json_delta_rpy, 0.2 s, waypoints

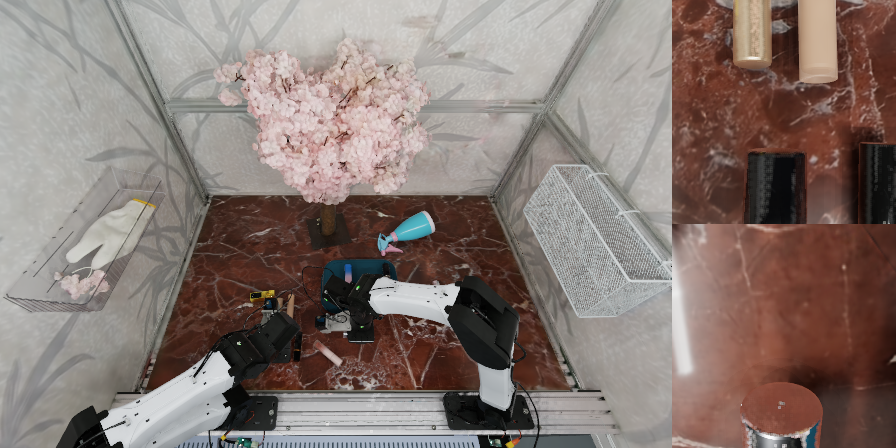R 188 0 35, 0 1 -100, 100 -1 0, 21. L 157 220 61, 47 -2 -88, 0 -100 2, 21. Camera -117 60 889, 63 0 -77, 0 -100 0

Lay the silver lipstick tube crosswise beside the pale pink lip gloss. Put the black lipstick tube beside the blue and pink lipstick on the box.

{"right": {"position": {"x": -1.8, "y": -7.0, "z": -18.2}, "rotation": {"roll": -1.3, "pitch": 0.8, "yaw": 0.4}, "grip": 0.17}, "left": {"position": {"x": 0.0, "y": 0.0, "z": -0.1}, "grip": 0.18}}
